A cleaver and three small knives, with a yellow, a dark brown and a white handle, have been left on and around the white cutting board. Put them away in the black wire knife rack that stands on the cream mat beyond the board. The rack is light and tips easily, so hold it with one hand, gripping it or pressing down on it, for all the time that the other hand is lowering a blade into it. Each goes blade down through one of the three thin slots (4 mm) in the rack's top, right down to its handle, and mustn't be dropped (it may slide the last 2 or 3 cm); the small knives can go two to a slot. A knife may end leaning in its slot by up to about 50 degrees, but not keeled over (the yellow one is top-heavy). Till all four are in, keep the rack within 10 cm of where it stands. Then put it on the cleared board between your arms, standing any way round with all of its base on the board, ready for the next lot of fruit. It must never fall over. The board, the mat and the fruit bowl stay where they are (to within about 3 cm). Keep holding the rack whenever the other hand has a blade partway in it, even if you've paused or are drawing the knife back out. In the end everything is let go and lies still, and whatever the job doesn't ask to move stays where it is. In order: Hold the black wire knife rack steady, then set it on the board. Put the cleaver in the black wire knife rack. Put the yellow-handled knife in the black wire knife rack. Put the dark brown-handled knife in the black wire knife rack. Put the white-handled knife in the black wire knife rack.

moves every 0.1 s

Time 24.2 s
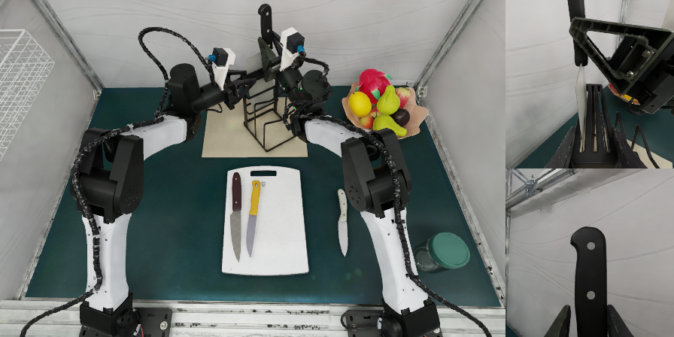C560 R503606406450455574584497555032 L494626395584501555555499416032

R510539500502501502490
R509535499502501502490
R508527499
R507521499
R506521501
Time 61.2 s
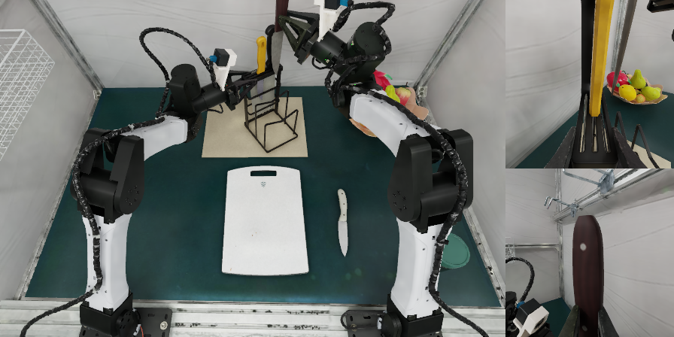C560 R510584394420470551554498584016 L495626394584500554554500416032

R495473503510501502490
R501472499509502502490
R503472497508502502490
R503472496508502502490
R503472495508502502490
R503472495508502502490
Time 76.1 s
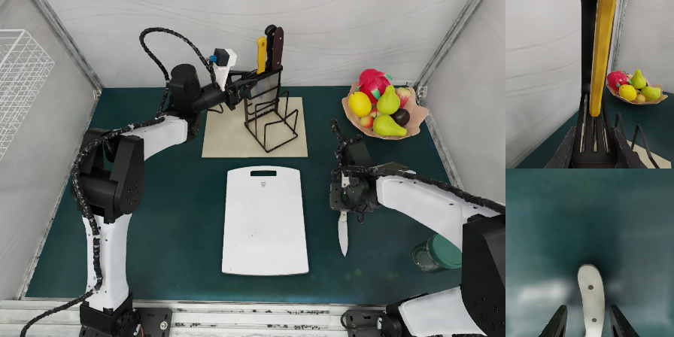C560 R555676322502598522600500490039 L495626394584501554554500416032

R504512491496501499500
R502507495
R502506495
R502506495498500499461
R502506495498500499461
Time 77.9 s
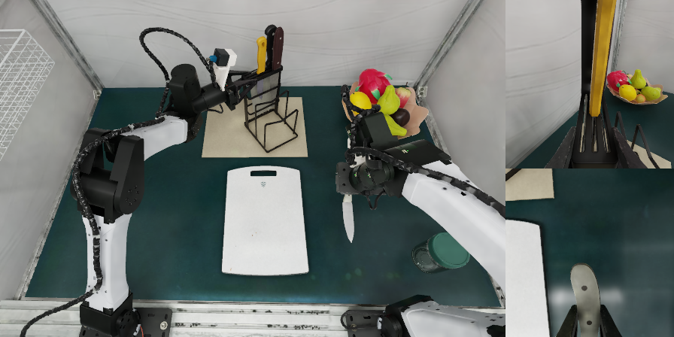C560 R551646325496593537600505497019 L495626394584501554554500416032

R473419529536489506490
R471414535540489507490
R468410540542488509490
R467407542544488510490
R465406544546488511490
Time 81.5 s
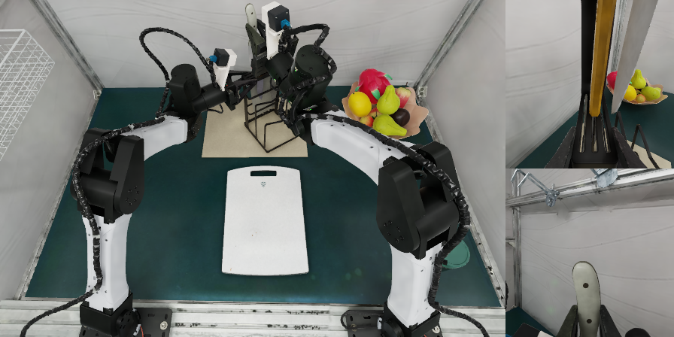C560 R495586389447471580585491552018 L495626394584501554554500416032

R502501501
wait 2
R500506502498501499490
R499509503496501498490
R499513504496501498490
R498515505496500498490
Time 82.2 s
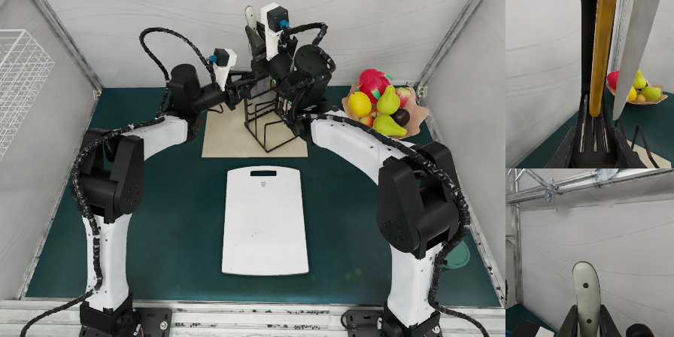C560 R494587389447473581585492553018 L495626394584501554554500416032

R498516505497500498490
R497518506497500498490
R498519506497501498490
R497521507496501498490
R497524508496501498490
R496525508496501497490
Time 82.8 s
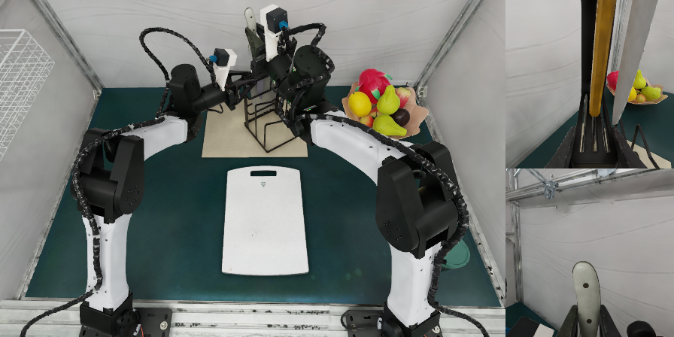C560 R494589389447474581585492553018 L495626394584501554554500416032

R496525508496500498490
R497523508497500498490
R497524508497500498490
R496525508497501498490
R497521507
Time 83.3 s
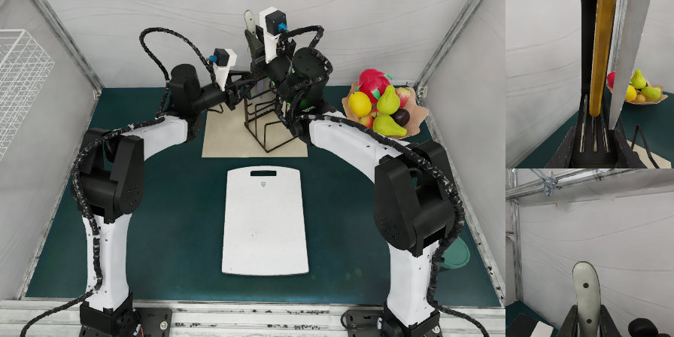C560 R494590390447475581585492553018 L495626394584501554554500416032

R497521507497501498490
R497521507497501498490
R497521507497500498490
R497521507497500498490
R497521506497500498490
R498519505497500498490
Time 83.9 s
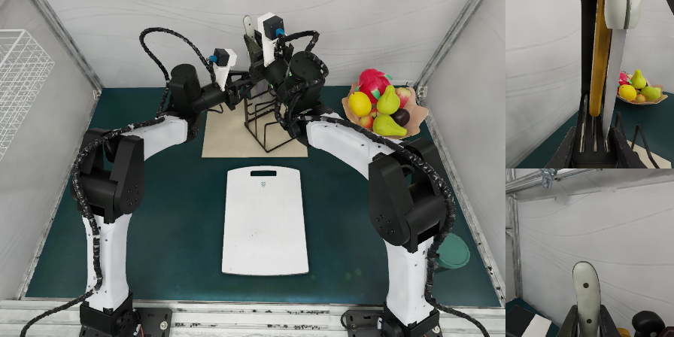C560 R493595392447477581584492553018 L495626394584501554554500416032

R500506501
R502495497
R502492497
R502492497
R502493497
R502493497
R502493497
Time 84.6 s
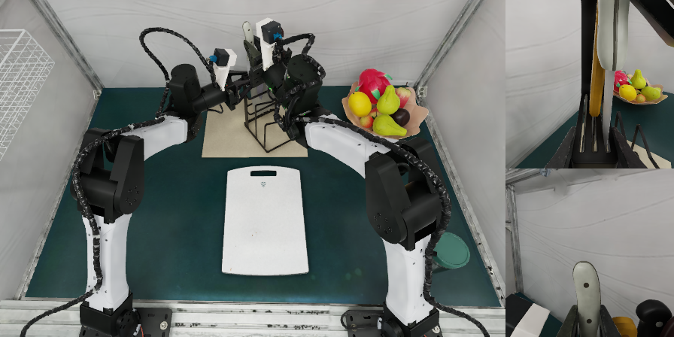C560 R493598392446479582584492553018 L495626394584501554554500416032

R502491497
R502490497
R502490497
R502491498
R502492498
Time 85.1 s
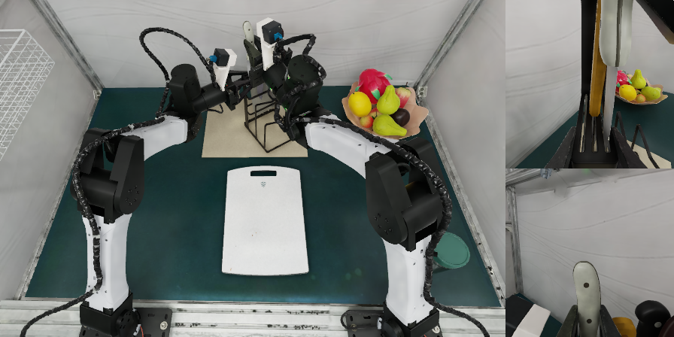C560 R493597392447478582584492553018 L495626394584501554554500416032

R501494499
R501496499
hold
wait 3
R500504500
R501506500
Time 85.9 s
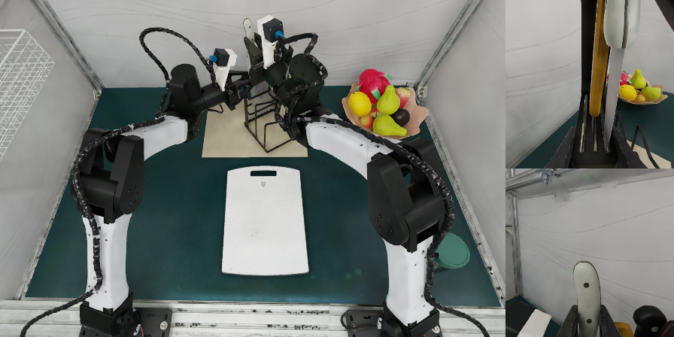C560 R493596392447477581584492553018 L495626394584501554554500416032

R501514498501500500490
R501522497502499501490
R501531499
R500537501501499500490
R498545504
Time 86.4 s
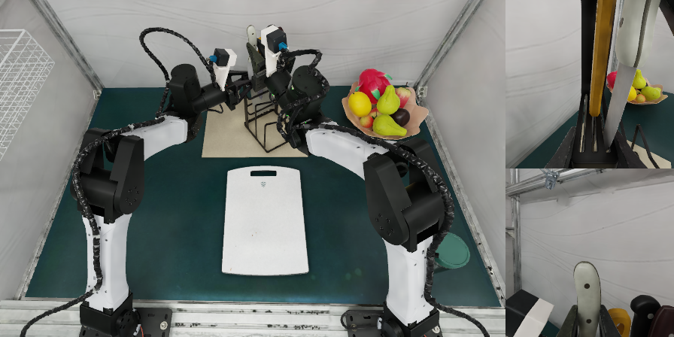C560 R494597389447472580585491552018 L495626394584501554554500416032

R496555507
R496559509496499498490
R496557509496499497490
R496546507496499498490
R496537506497499498490
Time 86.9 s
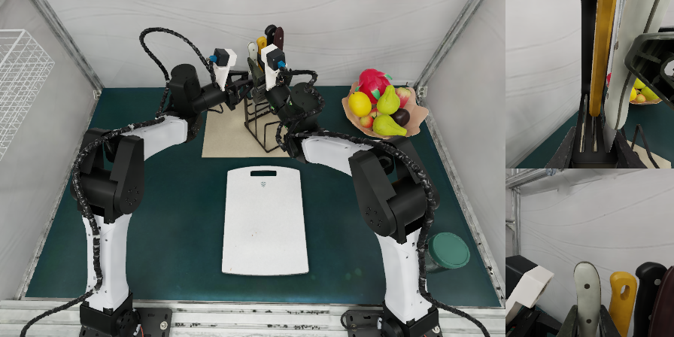C560 R494608390447470580585491553018 L495626394584501554554500416032

R496531505497499498490
R496530505496499498490
R496531506495499498490
R496532506495499498490
R496532506495499498490
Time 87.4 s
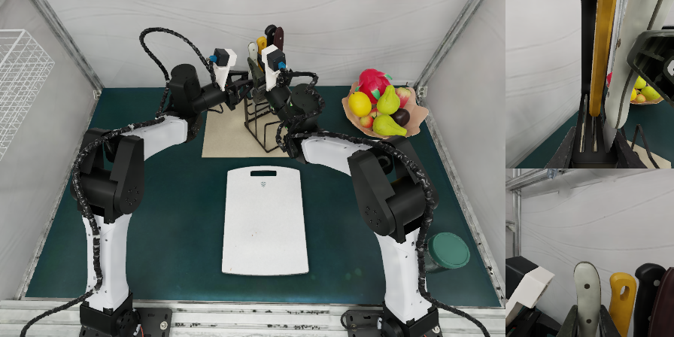C560 R494608390447469579585490553018 L495626394584501554554500416032

R496532506495499498490
R496530506495499497490
R498521504496499498490
R498516503496499498490
R498516503496499498490
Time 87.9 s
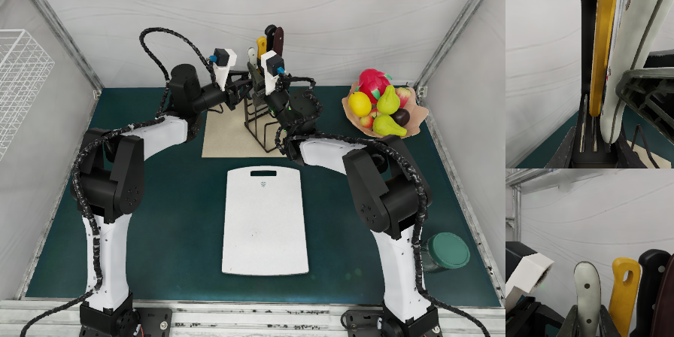C560 R494611390447470579584490553018 L495626394584501554554500416032

R498515503496500498490
R498515503495500498490
R498515503495500498490
R498515503495500498490
R498514503495500498490
R498507503495500498514
R498500503496500498509
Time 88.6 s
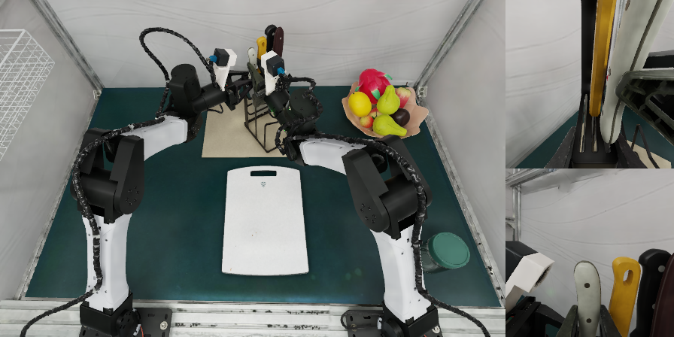C560 R494613391447472580584491553023 L495626394584501554554500416032

R498501503496500498507
R501487500
R502485495
R503484490
R511483479
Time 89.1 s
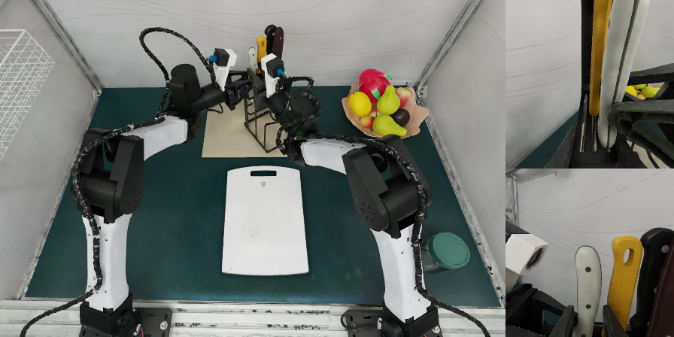C560 R495616392446475581584491553026 L495626394584501554554500416032

R517480469
R532477458495505500500
R545469453491509500500
R559457449488515500500 L500496500
R568448452488519501500 L500493500
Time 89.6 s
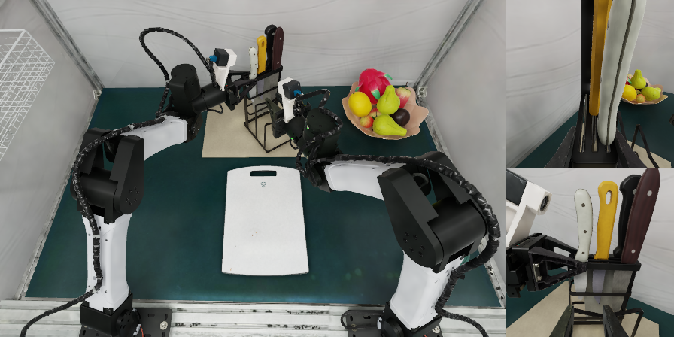C560 R509625374450501587587497550026 L495626394584501554554500416032

R575458456484523499500 L500484500
R578477457479524497500 L500475500
R577493456475524495500 L500462500
R578502454472524494500 L500451499
R576506453472523494500 L499442493
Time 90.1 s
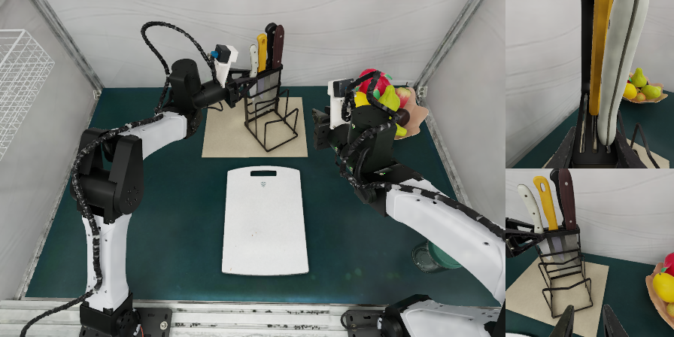C560 R537621357475532592597503525026 L495626396584505554554497416032

R575507451472522493500 L499434487504501498490
R564504456476519494500 L498434470506503497490
R554496461480517494500 L498434456509505496490
R538485472489512496500 L498435441512506495490
R527479480495509497500 L500436435514508494490
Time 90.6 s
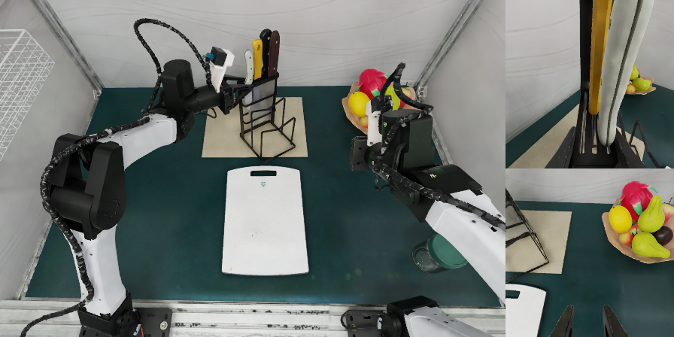C560 R558630341496564576600501504026 L491625385583514554555491417032

R517474489502506498500 L503436431516510493490
R510470496507504499500 L506436430517511492490
R506465502510503500500 L509436428518512491490
R505462504512503500500 L510436427519513491490
R505461506513503500500 L510436426519514491490
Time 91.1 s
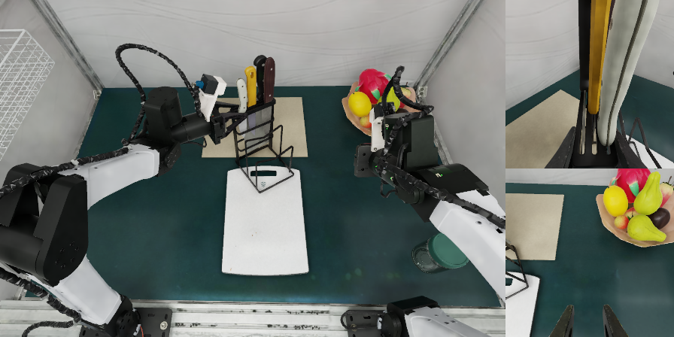C560 R560633338499570572600500502026 L489625361585517550552489415032

R505460507513502500500 L510436427520514490490
R504465506512502500500 L509436427520514490490
R502476505509501500500 L508438427520514490490
R501490504504501500500 L508441430519514490490
R500498504 L507444434519513489490
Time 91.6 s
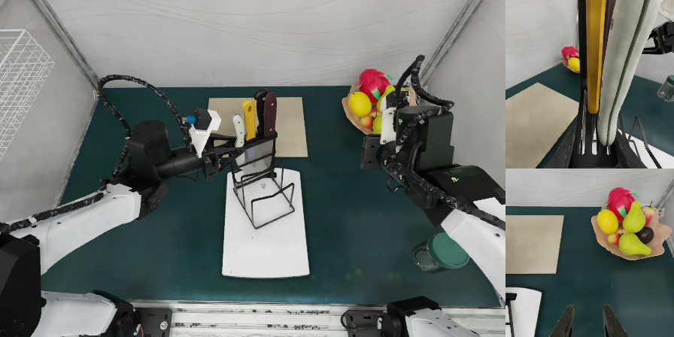C560 R561623339500562578600500500026 L489625335589517543545488411032

R499499503 L507452450520511489490
R499500503 L507461463520510489490
R499501502 L507471479519508490490
R499502501 L507481486517507490490
R499502501 L507486490515506491490
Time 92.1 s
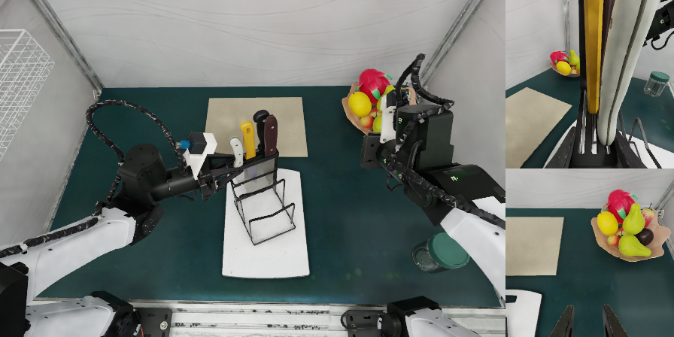C560 R561623340500562579600500500026 L489625325592509538539493408032

L506492493513505492490
L505496495510504495490
L504500496508502496490
L503502497506501498490
L502503499505500499490
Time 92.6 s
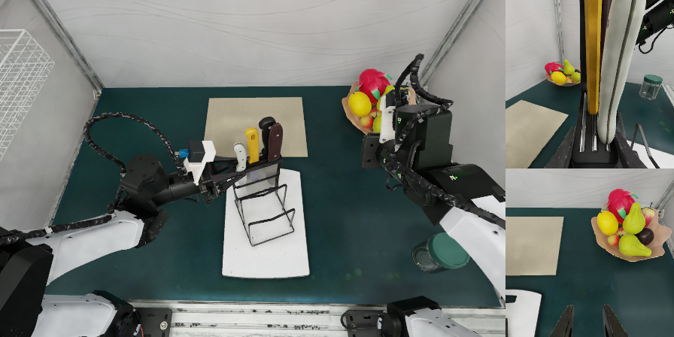C560 R561623340500562579600500500026 L490625324594501534534498406032

L501503500
L500503501
L500503501
L500503502
L500503502
L500503502
L500503502
L500503502
L500503502501499500521
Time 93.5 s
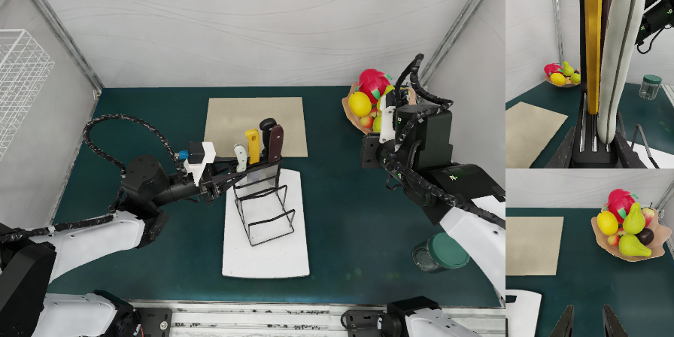C560 R561623340500562579600500500026 L491625323594500534534499406032

L500503502501499500521
L500503502501499500518
L500490502505499499500
L500483502508499497500
L500483502508499497500
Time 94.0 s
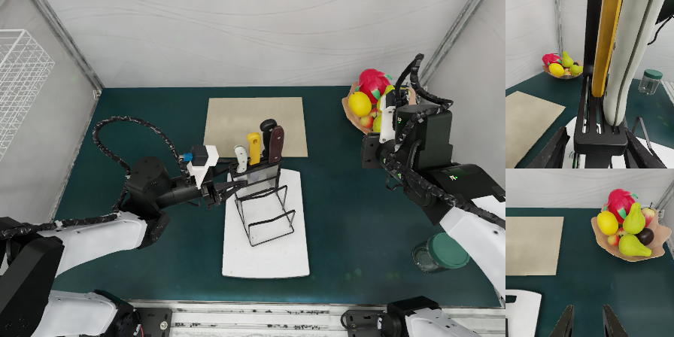C560 R561623340500562579600500500026 L490630323594505534535495406051

L497483500508500497500
L493485498506500498500
L483486493504500499500
L475488488503501499500
L467493487
